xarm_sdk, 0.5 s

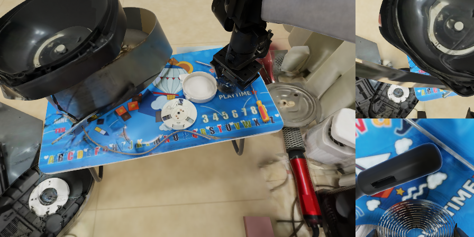R 442 -123 34, 9 -4 -100, -73 -68 -4, 66. L 279 353 313, 46 0 -89, 0 -100 1, 92. Camera 105 2 453, 46 3 -89, 3 -100 -2
right.set_servo_cartesian([442.4, -123.5, 33.8, -177.6, -5.1, -47.0])
right.set_gripper_position(607)
left.set_servo_cartesian([278.8, 353.3, 313.1, 179.6, -27.4, 0.4])
left.set_gripper_position(850)

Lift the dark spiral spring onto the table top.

right.set_servo_cartesian([442.7, -132.3, 11.8, -181.0, -5.6, -47.7])
right.set_gripper_position(585)
left.set_servo_cartesian([278.9, 353.3, 313.2, 179.6, -27.5, 0.3])
